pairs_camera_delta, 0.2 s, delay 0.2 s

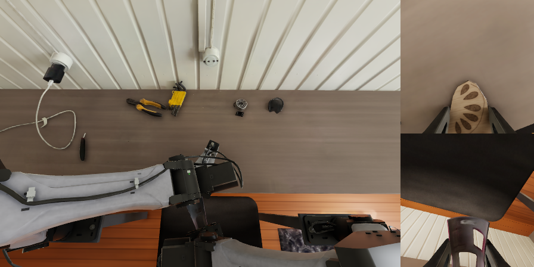R 14 330 527, -2 38 93, -95 28 -13, 39. L 2 138 526, 13 14 98, 90 41 -18, 48. Camera 551, 0 -41 -91

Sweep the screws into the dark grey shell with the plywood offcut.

R: position x=+0 y=+0 z=+0 grip=-39 | L: position x=-18 y=+23 z=-16 rotation rx=-1.5 ry=-1.1 rz=-0.2 grip=-5
